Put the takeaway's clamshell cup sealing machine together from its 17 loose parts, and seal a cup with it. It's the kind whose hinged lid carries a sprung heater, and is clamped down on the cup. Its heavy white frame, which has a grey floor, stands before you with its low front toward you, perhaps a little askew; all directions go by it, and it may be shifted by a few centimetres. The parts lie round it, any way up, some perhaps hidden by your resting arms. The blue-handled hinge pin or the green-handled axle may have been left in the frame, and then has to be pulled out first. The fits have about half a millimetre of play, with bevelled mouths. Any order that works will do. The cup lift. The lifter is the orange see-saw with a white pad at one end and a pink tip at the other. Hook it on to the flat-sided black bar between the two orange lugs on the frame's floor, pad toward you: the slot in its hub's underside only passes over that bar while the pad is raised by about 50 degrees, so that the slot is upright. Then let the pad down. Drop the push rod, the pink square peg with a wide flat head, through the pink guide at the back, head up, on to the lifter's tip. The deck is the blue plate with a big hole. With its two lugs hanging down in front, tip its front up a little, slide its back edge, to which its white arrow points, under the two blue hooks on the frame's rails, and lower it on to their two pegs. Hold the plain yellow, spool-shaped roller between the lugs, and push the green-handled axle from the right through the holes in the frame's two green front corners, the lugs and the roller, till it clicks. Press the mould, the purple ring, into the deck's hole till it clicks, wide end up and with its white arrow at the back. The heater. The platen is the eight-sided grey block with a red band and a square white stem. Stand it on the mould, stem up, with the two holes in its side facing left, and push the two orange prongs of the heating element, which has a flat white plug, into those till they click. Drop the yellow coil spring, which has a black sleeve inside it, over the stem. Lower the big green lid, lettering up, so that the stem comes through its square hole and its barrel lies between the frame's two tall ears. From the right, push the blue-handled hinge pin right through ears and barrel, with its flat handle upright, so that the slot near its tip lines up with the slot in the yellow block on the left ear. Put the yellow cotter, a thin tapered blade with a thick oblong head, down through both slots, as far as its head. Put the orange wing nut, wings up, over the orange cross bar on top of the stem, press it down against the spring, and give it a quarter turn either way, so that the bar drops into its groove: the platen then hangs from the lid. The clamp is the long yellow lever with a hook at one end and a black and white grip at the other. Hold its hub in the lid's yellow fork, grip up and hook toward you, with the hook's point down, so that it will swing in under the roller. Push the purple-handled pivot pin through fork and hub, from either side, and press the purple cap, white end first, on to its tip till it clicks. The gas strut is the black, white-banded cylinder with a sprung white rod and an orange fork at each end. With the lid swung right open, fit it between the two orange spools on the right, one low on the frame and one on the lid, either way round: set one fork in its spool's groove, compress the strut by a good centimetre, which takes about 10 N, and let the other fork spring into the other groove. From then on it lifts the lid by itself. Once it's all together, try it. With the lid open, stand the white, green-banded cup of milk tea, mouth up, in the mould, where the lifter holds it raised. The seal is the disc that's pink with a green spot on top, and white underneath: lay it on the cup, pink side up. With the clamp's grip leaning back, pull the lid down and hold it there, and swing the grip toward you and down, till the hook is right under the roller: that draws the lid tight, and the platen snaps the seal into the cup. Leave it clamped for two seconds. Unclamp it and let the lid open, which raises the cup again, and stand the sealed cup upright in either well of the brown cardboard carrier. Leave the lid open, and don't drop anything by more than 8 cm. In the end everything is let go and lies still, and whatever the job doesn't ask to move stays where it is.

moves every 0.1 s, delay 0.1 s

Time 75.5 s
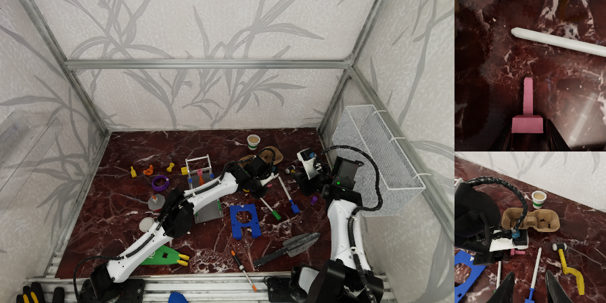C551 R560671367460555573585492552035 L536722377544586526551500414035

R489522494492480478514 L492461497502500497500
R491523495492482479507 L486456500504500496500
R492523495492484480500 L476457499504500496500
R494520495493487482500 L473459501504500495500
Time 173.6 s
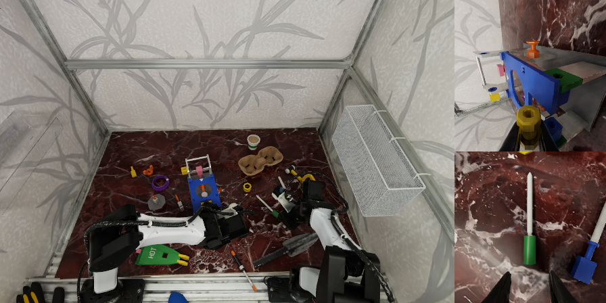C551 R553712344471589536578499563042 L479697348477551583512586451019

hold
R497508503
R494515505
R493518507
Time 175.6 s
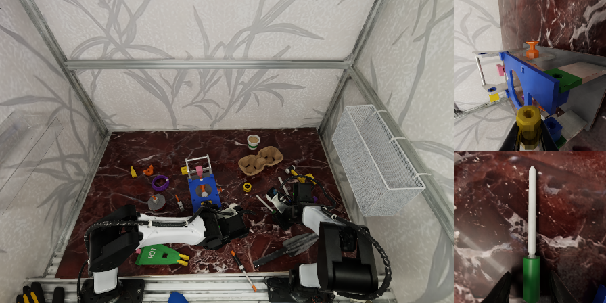C551 R549722347471589535577500564042 L479698348477551583512586451019

hold
R500500501500500500460
R500500501500500500460
R500499501500500500481
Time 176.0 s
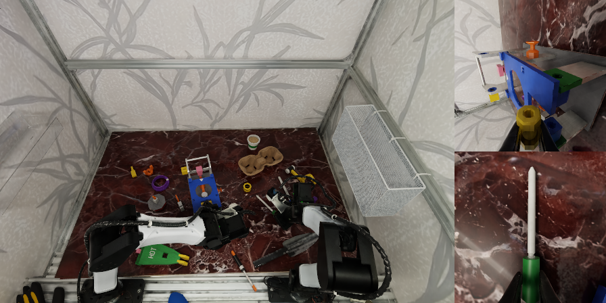C551 R549722348471589535577500564018 L479698348477551583512586451019

R500500500500500500485
R500500500500500500485
R500500500500500500485
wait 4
R500490500
R500481500
R499472501499495500490
R499466503499490501490
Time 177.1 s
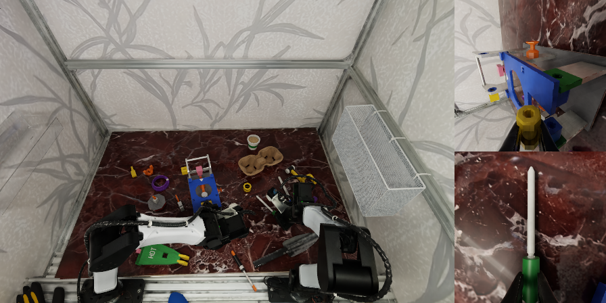C551 R549720347471589535577500564016 L479698348477551583512586451019

R495471503496483502490
R491478499494478503490
R486486498491474505490
R483490498491473505490
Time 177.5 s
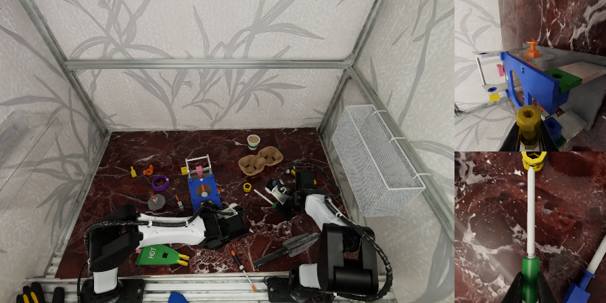C551 R548712351468589532569499572016 L479698348477551583512586451019

R481490500491472506490
R479490501492472506490
R477490501492471507490
R476491500492471507490
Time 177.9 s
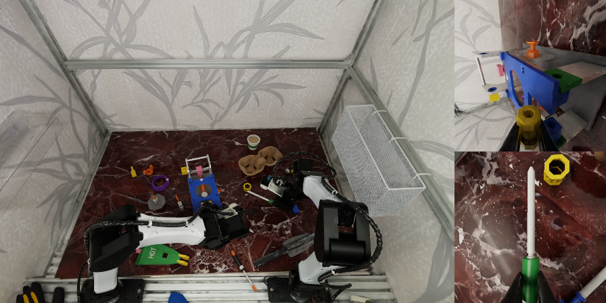C551 R545710356460591514547507588016 L479698348477551583512586451019

R476491499491471507490
R476491498491472507490
R476491496490472507490
R476491493489472507490
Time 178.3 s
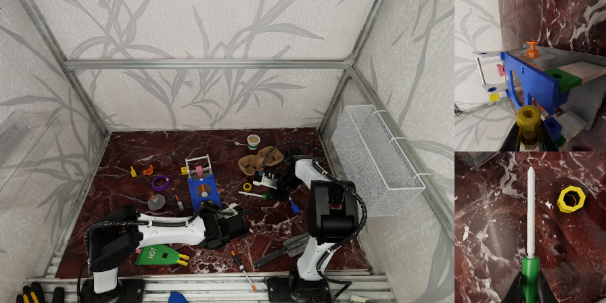C551 R539709361457590499522511597016 L479698348477551583512586451019

R476491491489472507490
R477491488488473507490
R478491483488475507490
R480491480488479506490
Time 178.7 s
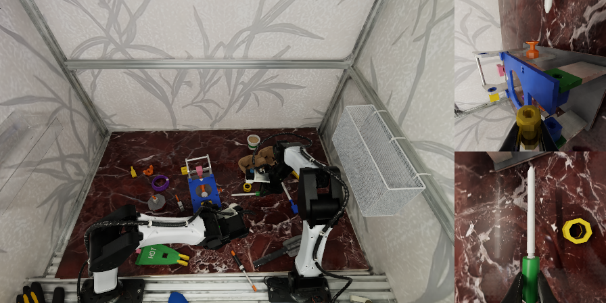C551 R532709365457589484495516599016 L479698348477551583512586451019

R482491478488483505490
R487491479489488505490
R490491480491493504490
R491492481491497504490
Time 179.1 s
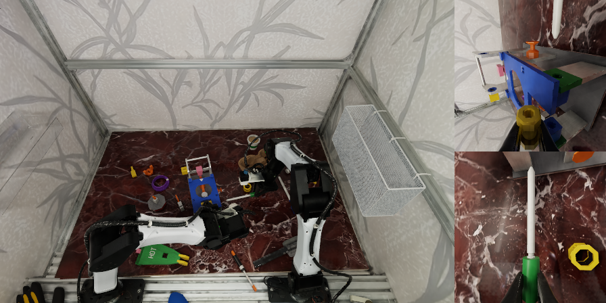C551 R527709364459587473479519596016 L479698348477551583512586451019

R489492482492498503490
R488492482492499503490
R488492482492500503490
R491492484492500503490
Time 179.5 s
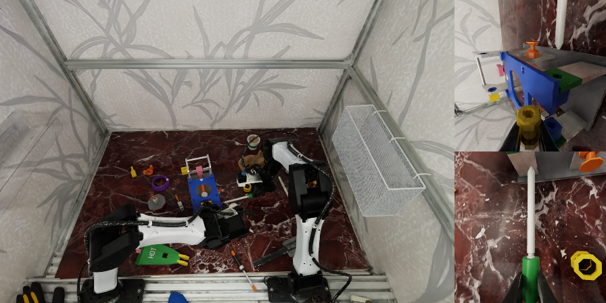C551 R525708362460587472475520595016 L479698348477551583512586451019

R494493485492501503490
R496493486493501503490
R497493486493501503490
R497493486493501503490
R497493486493501502490
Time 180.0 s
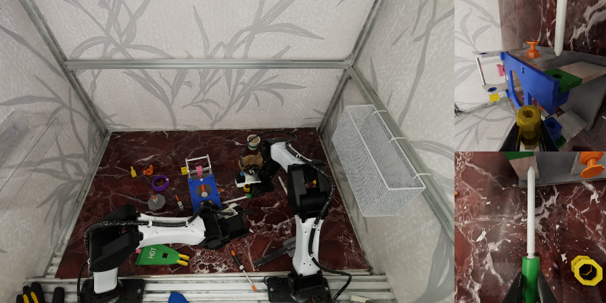C551 R523708362460587471475520595016 L479698348477551583512586451019

R498493486493501502490
R499494488494501501490
R500496491496500501490
R500497495
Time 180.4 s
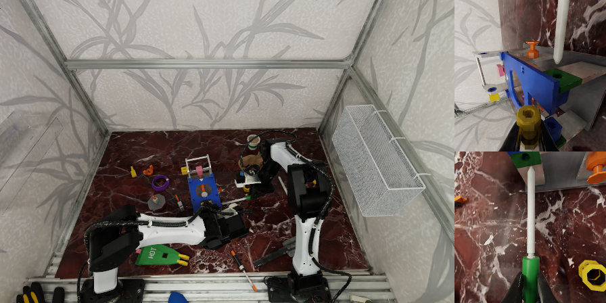C551 R523707359458584467475524594016 L479698348477551583512586451019

R501498498
R501498501
R501499501
R501499502
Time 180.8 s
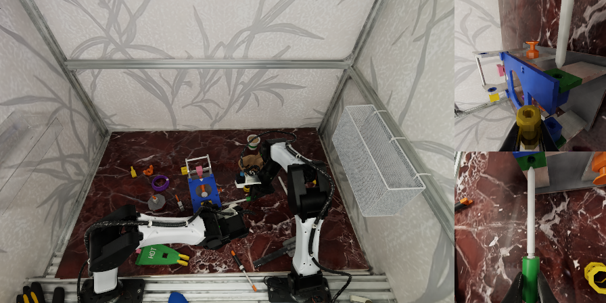C551 R523707358457583465476526593017 L479698348477551583512586451019

R500499502
R500499502
R500499502
R500499502
R500499502
R500499502
R500499502
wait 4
L500502500
L500504500501499500490
L501507500
L501510501
L501511501
L501511501
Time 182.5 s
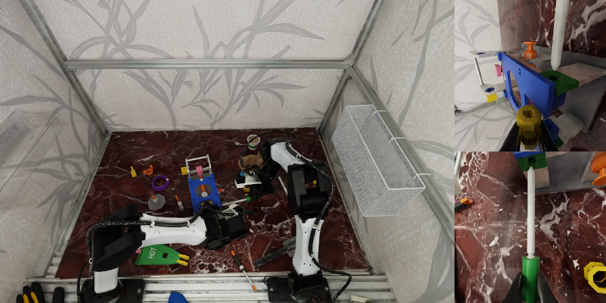C551 R523707358457584465475526593017 L480699348477551583513586451019

L500510501
L500511501
L500513501
L500513501
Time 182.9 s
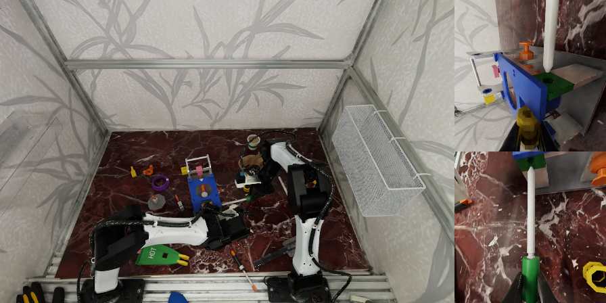C551 R523707358457584466475526593017 L480700348476551583512586451019

L500514501
L500514500
L500513500
L500510500
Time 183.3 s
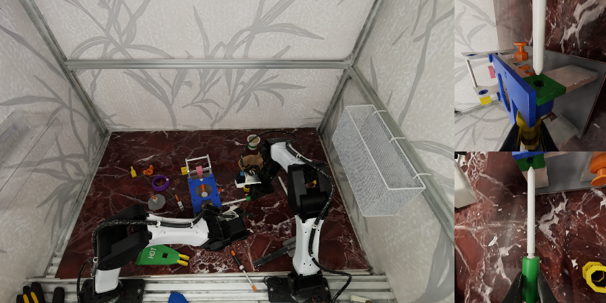C551 R523707359457584466475525594017 L480703348476551583512586451019

L500508501
L500506500
L500506500
L500506501
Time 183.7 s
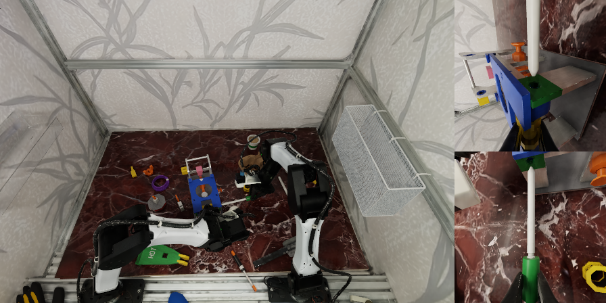C551 R523707359457584466475525594017 L480704348476551583512586451019

L500505501
L500503500
hold
hold
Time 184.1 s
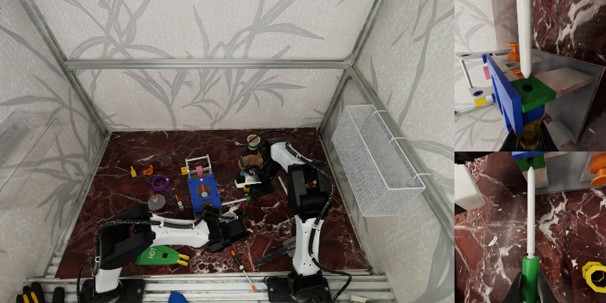C551 R523707359457584466475525594017 L480706348477550583513586451019

hold
R499501499
R497501499
R497501499
R497501498
R498501498
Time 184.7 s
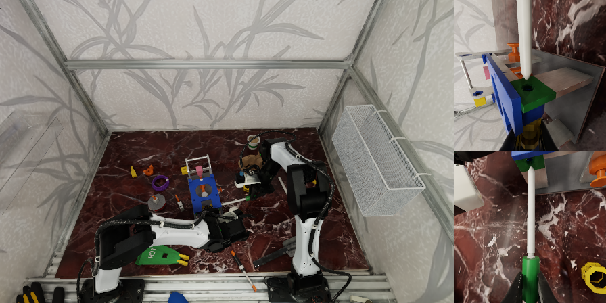C551 R522707359457584466475525594017 L480706348477550583513586451019

R499500498
R499500498
R499500498
R499500498
R499501498
R500501498
R500501498
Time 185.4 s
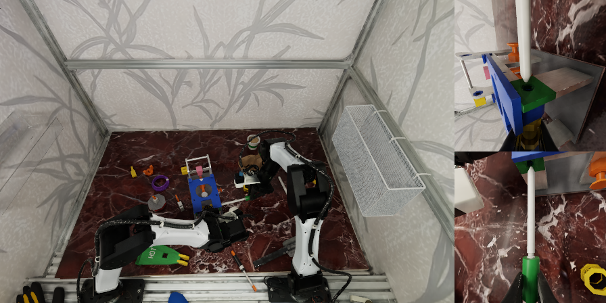C551 R522706359457584466475525594017 L480706348477550583513586451019

R500501498
R500501498
hold
hold
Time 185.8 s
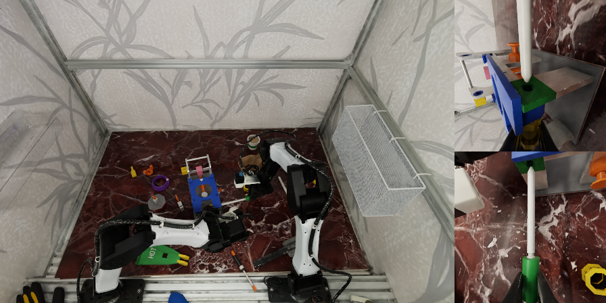C551 R522707358457584466475525594017 L480705348477550583513586451019

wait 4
R500499499
hold
hold
hold
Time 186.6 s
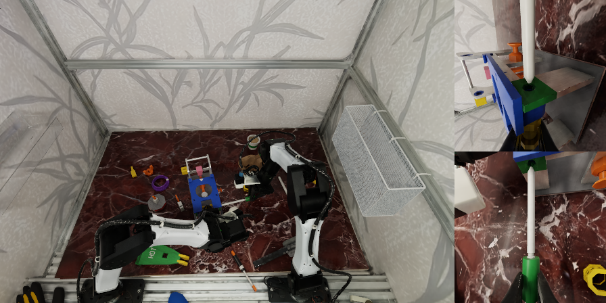C551 R522707358457584466475525594017 L480705348476550583513587452019

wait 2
R498500500
R495501499
R493501499
R491501499
R491500499
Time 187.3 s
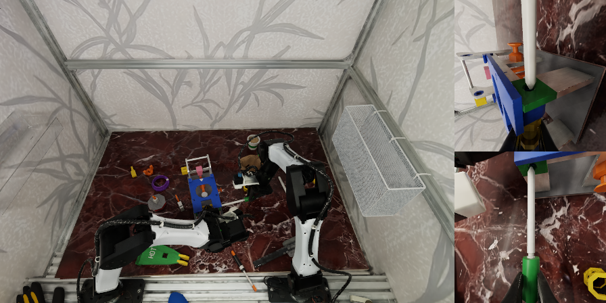C551 R520707357458584466474525593017 L480705348476550583513587452019

R491499499
R491500498500501502490
R490501498
R488501497
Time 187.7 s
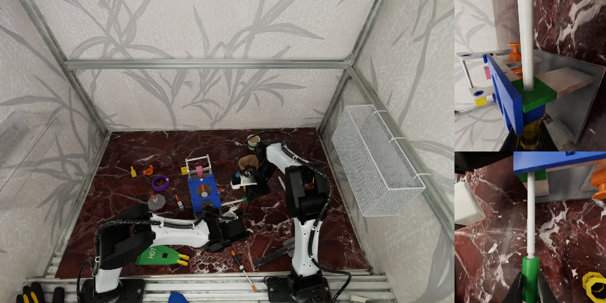C551 R519706357458584467475524594017 L480705348476550583513587452019

R488501497
R489501497
R489500497
R490500498
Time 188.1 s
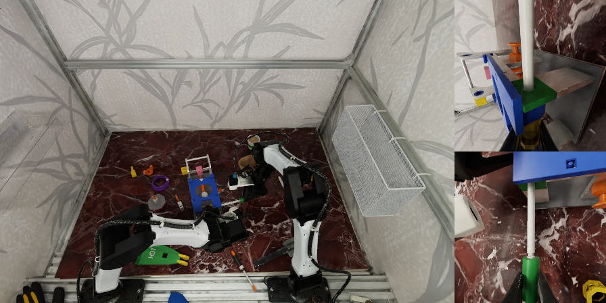C551 R516706357457584467475524594017 L480705348476550583513587452019

R490500497
R489500497
R490500498
R489500498
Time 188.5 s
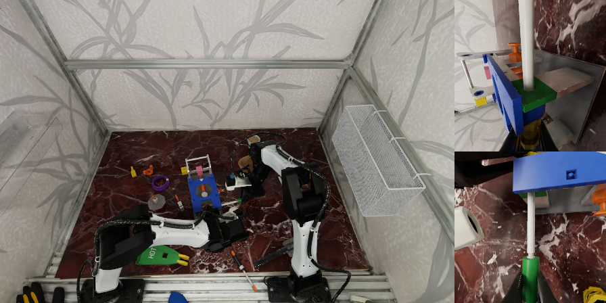C551 R513706356457584467475524594017 L480705348476550583513587452019

R489500497
R490500498
R491500498
R494500499
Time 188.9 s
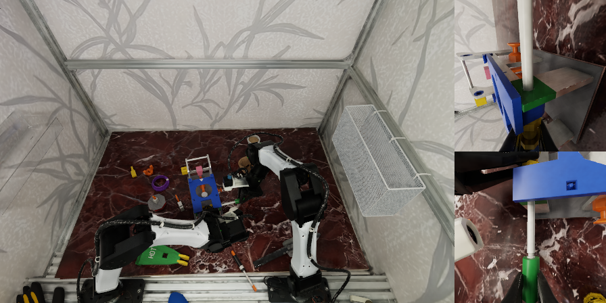C551 R511706355458584467475525594017 L480705348477550583513587452019

R496500499
R497500499
R497500499
R497500500
R497500500
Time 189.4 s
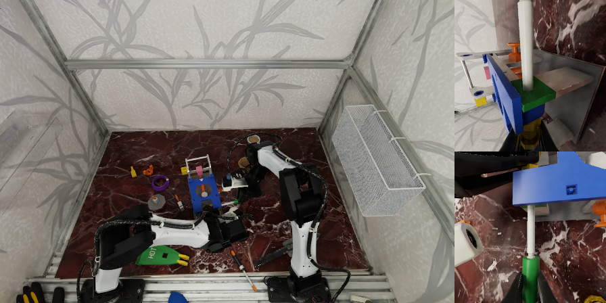C551 R511707355457584467475525594017 L480705348477550583513587452019

R498500500
R498500500
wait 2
L500500501500500500514
L500500500500500500506
L500500500500500500505
hold
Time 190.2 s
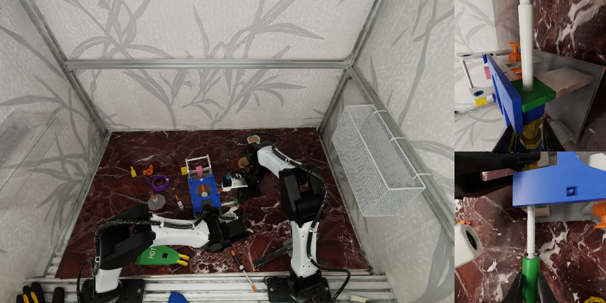C551 R510707355457584467475525594017 L480705348477550583513587452026

R497500500 L500498498
R496500499 L501497495
R495499499 L502495493
R494499498 L502494491
